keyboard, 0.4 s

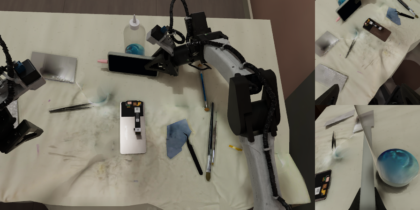R 20 818 525, -88 47 -3, 11 26 96, 14. L -228 579 248, 41 86 30, 61 -2 -79, 93. Camera 863, 5 90 43, 100 -6 0

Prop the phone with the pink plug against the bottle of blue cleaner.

R> f1 z15
